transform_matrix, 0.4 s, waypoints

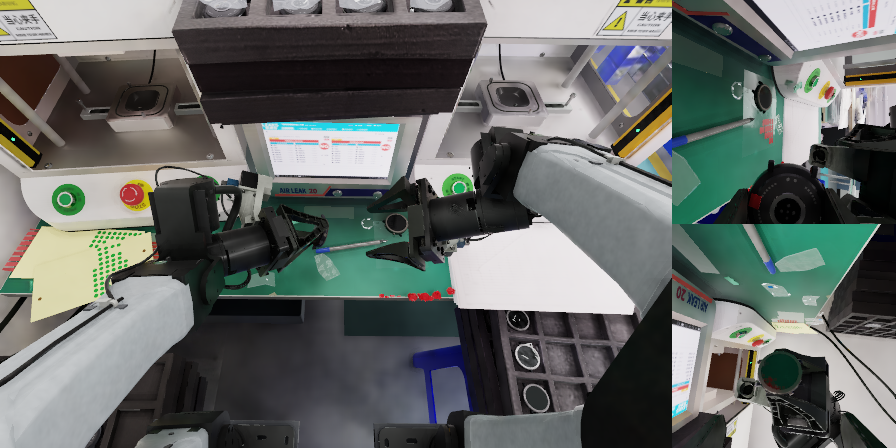R 281 -52 146, 9 85 -52, -99 3 -12, 69. L 291 38 125, 47 -80 -39, 1 -43 90, 45. Camera 55 4 548, 51 0 -86, 1 -100 0
right matrix: 0.084 -0.992 0.093 0.281 -0.530 0.034 0.848 -0.052 -0.844 -0.120 -0.523 0.146; gripper: 0.069
left matrix: 0.884 0.007 0.467 0.291 0.424 -0.433 -0.795 0.038 0.197 0.901 -0.386 0.125; gripper: 0.045

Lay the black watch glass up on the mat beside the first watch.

right matrix: 0.056 -0.993 0.101 0.281 -0.480 0.062 0.875 -0.042 -0.876 -0.098 -0.473 0.150; gripper: 0.070
left matrix: 0.894 0.028 0.447 0.287 0.437 -0.277 -0.856 0.018 0.100 0.960 -0.260 0.135; gripper: 0.038
